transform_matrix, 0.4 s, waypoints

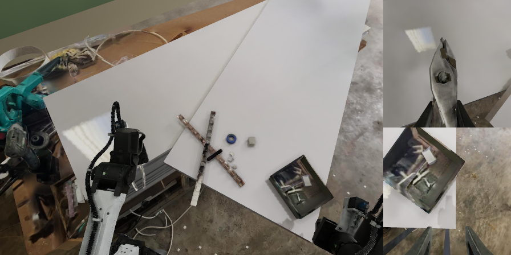R 307 -258 325, 53 -2 -85, -5 -100 -1, 42. L 286 365 296, 50 42 -76, 68 -74 4, 26. Camera 97 52 970, 46 21 -86, 42 -91 0
right matrix: 0.847 -0.052 0.530 0.307 -0.050 -0.999 -0.019 -0.258 0.530 -0.010 -0.848 0.325; gripper: 0.042
left matrix: 0.544 0.677 0.496 0.286 0.533 -0.735 0.419 0.365 0.648 0.036 -0.761 0.296; gripper: 0.026

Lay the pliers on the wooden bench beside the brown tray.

right matrix: 0.846 -0.051 0.530 0.307 -0.049 -0.999 -0.018 -0.258 0.530 -0.010 -0.848 0.326; gripper: 0.043
left matrix: 0.476 0.747 0.465 0.163 0.576 -0.664 0.477 0.466 0.665 0.041 -0.745 0.302; gripper: 0.000
